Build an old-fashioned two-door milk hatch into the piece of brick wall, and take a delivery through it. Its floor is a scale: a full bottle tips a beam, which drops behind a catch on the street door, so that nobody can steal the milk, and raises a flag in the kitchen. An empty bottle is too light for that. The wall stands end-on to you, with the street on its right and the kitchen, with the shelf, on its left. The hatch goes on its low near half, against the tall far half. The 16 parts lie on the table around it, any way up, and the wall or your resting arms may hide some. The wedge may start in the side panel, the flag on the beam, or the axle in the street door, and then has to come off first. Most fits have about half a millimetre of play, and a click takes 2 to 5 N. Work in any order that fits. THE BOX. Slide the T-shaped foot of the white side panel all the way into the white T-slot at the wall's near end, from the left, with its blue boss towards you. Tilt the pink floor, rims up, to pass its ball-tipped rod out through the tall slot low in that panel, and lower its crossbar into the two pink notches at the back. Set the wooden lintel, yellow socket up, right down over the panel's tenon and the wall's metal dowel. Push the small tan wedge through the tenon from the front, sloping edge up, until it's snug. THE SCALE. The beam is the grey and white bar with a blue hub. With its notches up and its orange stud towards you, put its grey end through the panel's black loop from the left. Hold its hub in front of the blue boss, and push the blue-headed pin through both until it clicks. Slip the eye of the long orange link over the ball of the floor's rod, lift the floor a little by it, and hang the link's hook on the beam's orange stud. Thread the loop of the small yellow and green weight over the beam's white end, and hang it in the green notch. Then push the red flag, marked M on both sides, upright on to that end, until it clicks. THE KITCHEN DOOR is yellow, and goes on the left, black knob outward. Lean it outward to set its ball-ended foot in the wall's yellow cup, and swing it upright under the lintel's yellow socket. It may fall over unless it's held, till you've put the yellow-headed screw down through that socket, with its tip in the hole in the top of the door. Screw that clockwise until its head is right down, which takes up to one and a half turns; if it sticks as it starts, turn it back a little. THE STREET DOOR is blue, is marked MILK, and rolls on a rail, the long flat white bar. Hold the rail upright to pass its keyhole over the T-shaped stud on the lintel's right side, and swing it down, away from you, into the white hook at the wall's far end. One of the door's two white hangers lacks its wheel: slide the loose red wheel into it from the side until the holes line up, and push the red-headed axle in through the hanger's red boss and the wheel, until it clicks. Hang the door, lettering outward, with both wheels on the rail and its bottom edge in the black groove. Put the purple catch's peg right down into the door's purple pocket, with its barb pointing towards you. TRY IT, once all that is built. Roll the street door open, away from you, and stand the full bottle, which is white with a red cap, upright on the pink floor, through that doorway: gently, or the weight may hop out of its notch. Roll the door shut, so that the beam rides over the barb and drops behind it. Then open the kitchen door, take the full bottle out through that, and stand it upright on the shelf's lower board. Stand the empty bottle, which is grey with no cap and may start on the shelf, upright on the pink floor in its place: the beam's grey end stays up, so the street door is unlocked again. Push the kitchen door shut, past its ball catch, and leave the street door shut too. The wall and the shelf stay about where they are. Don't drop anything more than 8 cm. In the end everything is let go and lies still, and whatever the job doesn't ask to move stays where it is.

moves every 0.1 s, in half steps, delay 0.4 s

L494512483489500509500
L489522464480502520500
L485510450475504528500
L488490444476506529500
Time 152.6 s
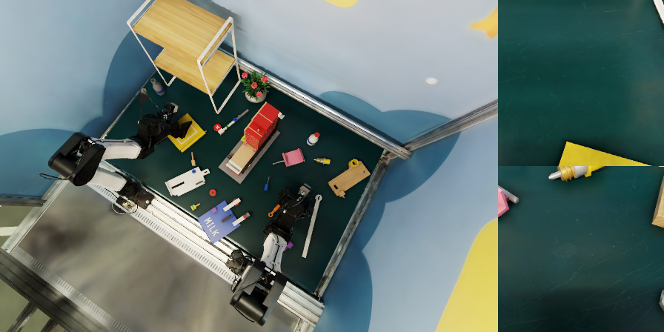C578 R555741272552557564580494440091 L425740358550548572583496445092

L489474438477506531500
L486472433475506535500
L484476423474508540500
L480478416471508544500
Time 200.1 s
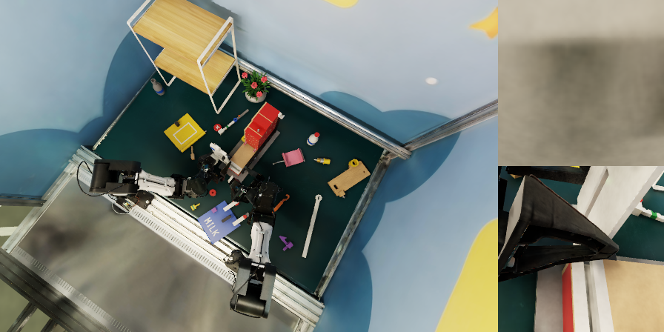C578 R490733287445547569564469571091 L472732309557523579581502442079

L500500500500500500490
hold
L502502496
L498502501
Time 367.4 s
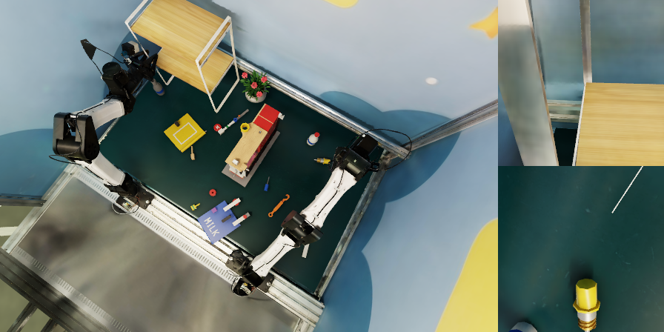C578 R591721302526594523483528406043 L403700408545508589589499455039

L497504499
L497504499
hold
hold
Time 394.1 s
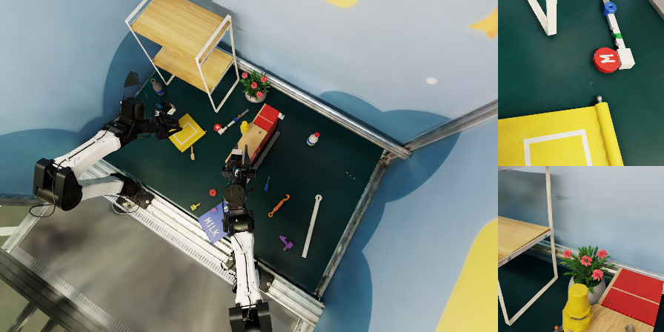C578 R494680305508507599600496492023 L428725341574561527549480415039

R516520466505458490493 L438520499510484520500
R510514470508462490500 L446520497508486516500
R518520469507462489500 L461514494505490511500
R518528472504458488500 L478508495504496507500
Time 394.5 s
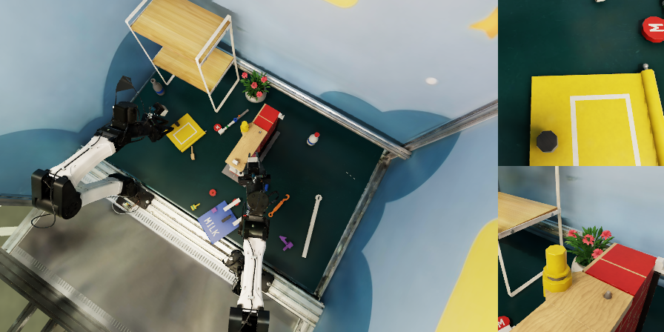C578 R503688300496511599600496505017 L417728343562568539561490421039

R516532476502462489500 L486506492
R518546487501462490495 L487504491
R512556497501460490495 L489504493
R513556501501462490500 L489504493
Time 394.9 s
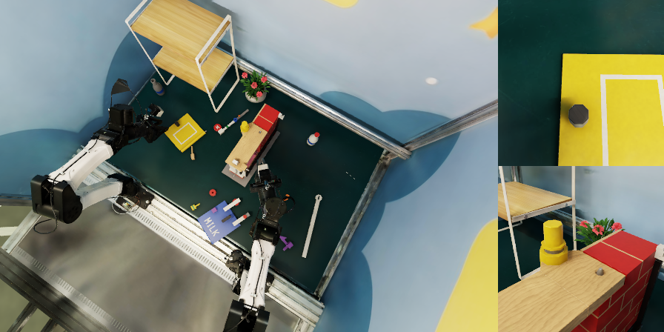C578 R510693295481511597598495520011 L410730343554571546567497426039

R511554514499462491496 L491504494
R501542528502460489500 L495502496
R499538539504460488500
R496552538500460493500
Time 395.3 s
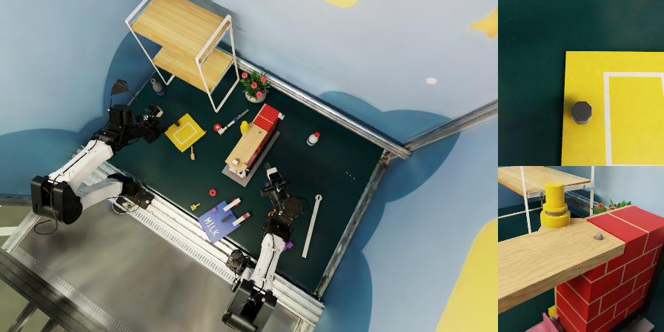C578 R516701293468514594595496532002 L409730343553571546567498426039

R492562536497460495500
R491566534493462497500
R489570535493460500500
R488568534491460501500
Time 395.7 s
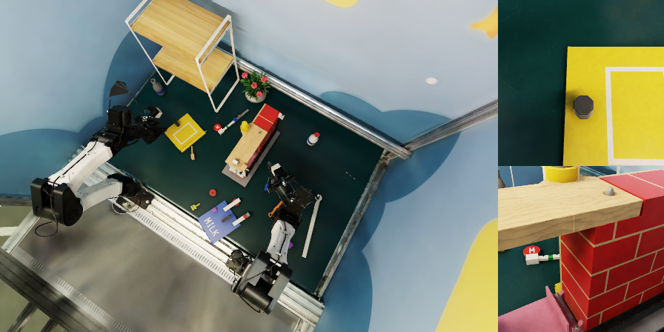C578 R518712296454518587588498547000 L408731343553571547567499426039

R488560529492464503500
R486552523492468503500
R482544516493472504500
R484538515495476503500
